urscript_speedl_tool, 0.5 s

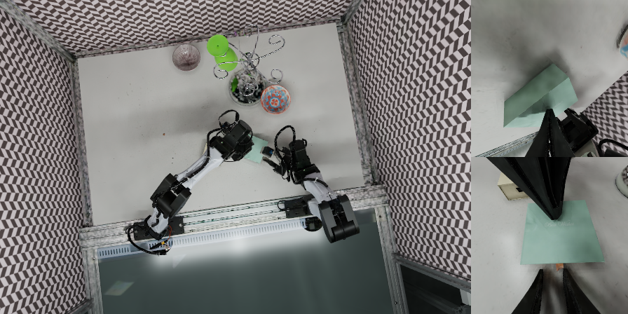R 128 1481 155, -68 68 27, 40 4 92, 28. L 53 1444 190, 48 88 8, 69 -42 59, 2. Camera 1495, 0 99 10, 100 0 0

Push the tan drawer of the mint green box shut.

speedl(in_tool([0.001, 0.000, 0.001, 0.01, -0.01, 0.00]), a=5) # right
rq_move(178) # right
speedl(in_tool([0.000, -0.001, -0.001, 0.00, 0.00, 0.00]), a=5) # left
rq_move(251) # left
